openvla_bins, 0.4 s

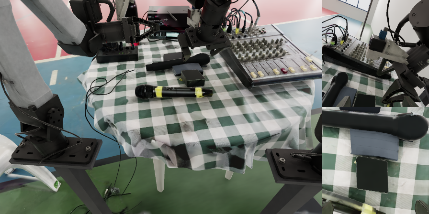R 118 -162 599, -5 40 91, 96 -22 15, 92. L -20 -235 568, 99 -14 9, 14 37 -92, 59. Camera 412, -5 -73 -68

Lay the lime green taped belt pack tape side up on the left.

126 137 141 127 126 128 255 128 127 128 127 128 128 168
